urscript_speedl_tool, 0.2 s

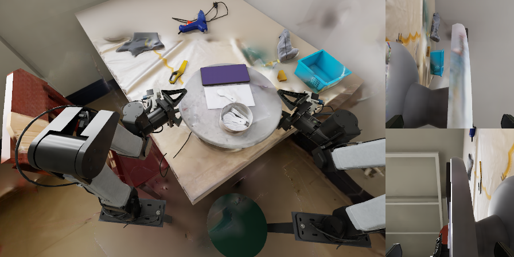R 254 506 364, -66 0 76, 0 100 0, 87. L -48 520 385, 77 3 63, 1 -100 4, 92. Camera 658, -3 88 47, 100 4 0

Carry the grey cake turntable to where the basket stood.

speedl(in_tool([-0.001, 0.001, 0.002, -0.01, -0.02, 0.01]), a=5) # right
rq_move(13) # right
speedl(in_tool([-0.003, -0.002, -0.001, 0.00, 0.00, 0.00]), a=5) # left
rq_move(0) # left
